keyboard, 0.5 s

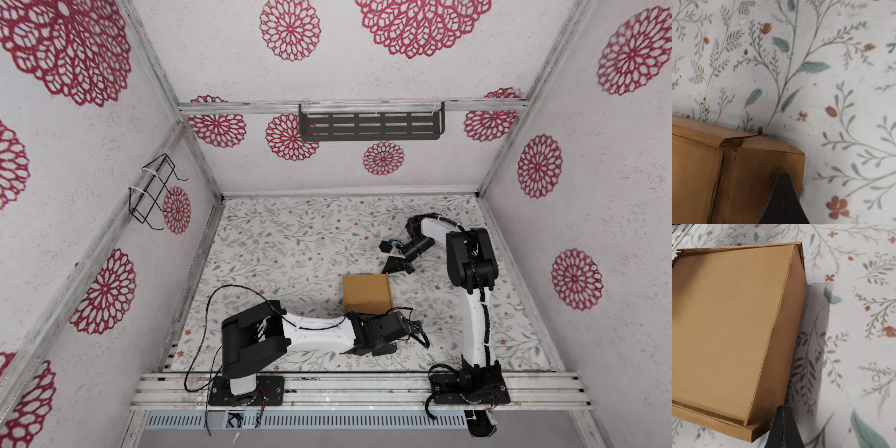R 152 858 479, -72 61 -33, -25 22 94, 0. L 136 847 273, 42 83 36, 19 30 -93, 0. Camera 891, -2 78 63, 100 2 0

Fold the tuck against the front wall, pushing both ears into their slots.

L> f8 w6
